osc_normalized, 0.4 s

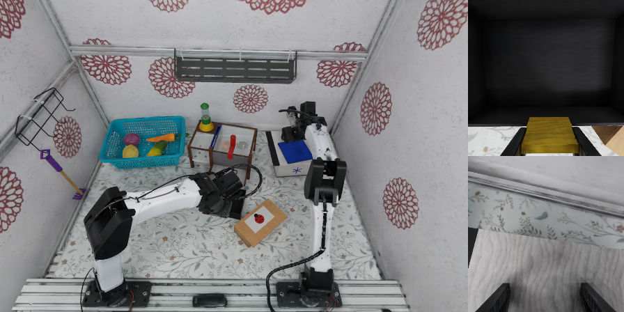R 614 -321 110, 56 14 -81, 24 -97 0, 63. L 257 -11 88, 27 -9 -96, -23 -97 3, 40. Camera -147 -51 881, 64 -1 -77, 0 -100 2

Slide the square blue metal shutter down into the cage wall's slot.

[-0.041, -0.009, -0.089, -0.018, 0.079, -0.003, -0.39, 0.050, 0.000, -0.161, 0.014, 0.044, -0.011, 0.46]
